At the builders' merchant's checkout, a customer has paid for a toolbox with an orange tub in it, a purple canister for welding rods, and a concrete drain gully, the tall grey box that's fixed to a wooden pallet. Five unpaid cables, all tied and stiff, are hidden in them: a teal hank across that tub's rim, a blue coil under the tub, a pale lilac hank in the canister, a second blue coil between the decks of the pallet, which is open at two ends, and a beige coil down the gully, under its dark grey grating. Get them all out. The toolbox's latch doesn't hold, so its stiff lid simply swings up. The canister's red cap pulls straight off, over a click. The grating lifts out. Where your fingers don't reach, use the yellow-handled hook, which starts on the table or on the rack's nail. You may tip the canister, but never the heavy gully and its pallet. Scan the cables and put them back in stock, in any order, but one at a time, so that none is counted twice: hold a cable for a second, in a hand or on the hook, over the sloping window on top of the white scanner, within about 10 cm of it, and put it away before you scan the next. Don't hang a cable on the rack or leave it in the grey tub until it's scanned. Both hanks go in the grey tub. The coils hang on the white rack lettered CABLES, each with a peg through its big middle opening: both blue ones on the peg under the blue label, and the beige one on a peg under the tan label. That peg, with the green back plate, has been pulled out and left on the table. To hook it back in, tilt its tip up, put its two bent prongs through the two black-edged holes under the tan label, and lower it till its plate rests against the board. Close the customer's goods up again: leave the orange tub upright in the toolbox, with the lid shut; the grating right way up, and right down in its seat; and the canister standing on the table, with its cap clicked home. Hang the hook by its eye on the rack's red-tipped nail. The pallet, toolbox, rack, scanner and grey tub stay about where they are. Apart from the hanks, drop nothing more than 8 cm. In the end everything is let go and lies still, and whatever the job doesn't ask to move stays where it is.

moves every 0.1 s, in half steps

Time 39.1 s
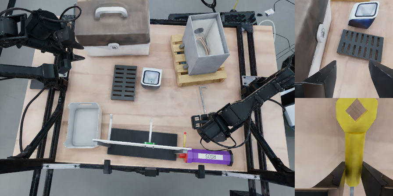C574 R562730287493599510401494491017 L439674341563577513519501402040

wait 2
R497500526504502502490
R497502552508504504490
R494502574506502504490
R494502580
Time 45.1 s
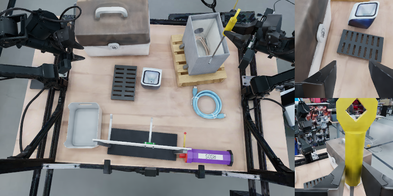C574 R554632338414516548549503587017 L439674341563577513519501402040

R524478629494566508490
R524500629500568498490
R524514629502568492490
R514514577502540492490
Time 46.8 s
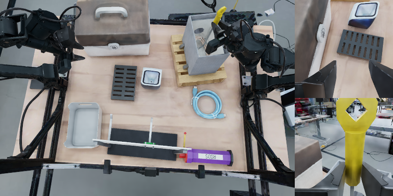C574 R558665367451513586587503549017 L439674341563577513519501402040

R485556483
R474522469
R472496467
R475490471
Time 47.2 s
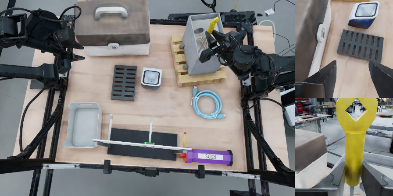C574 R554669362451513586587503549017 L439674341563577513519501402040

R485474483
R496458494
R502446502
R504442506
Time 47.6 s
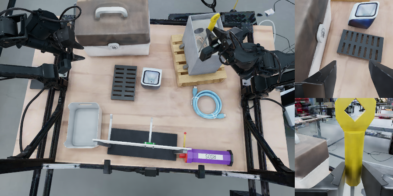C574 R553661361451513586587502549018 L439674341563577513519501402040

R515436513
R525432523
R527428527
R525426525
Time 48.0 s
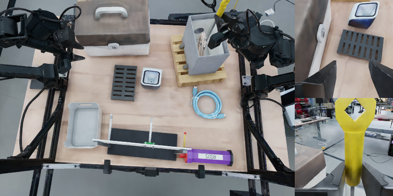C574 R557647365451513586587503549018 L439674341563577513519501402040

R521418519
R519410515
R508402508
R504400502
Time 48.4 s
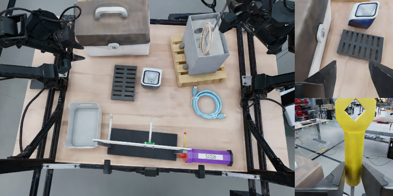C574 R560628368451513586587503549018 L439674341563577513519501402040

R502398500
R500400500
R500400500
R500398500
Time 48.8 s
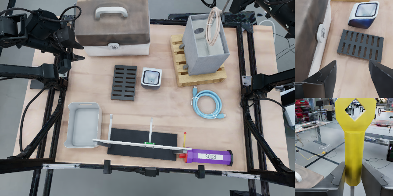C574 R560610368451513586587503549018 L439674341563577513519501402040

R500440500
R500482500
hold
hold
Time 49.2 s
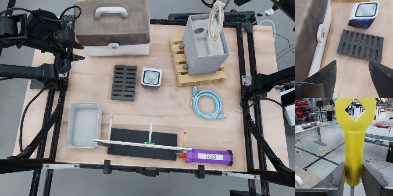C574 R560603368451513586587503549018 L439674341563577513519501402040

hold
hold
R461498482497486514490
R418496462495472528490
R396512459495472522490
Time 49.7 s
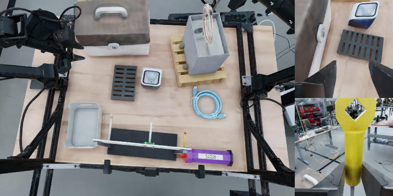C574 R550603363440509580580513558018 L439674341563577513519501402040

R396528467494476510490
R401542473496482500490
R403548475496482496490
R405556475498484492490
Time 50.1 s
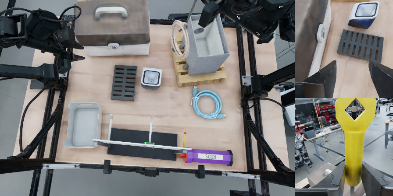C574 R530611357430511571572515568018 L439674341563577513519501402040

R411560476498484490490
R415564472497486488490
R416568470499486488490
R418570466499486486490
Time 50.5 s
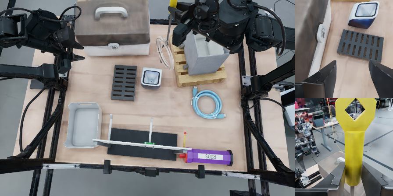C574 R512625351425518563566510575018 L439674341563577513519501402040

R420572466499486486490
R430572463499486486490
R436572461499486486490
R461570476500490492490
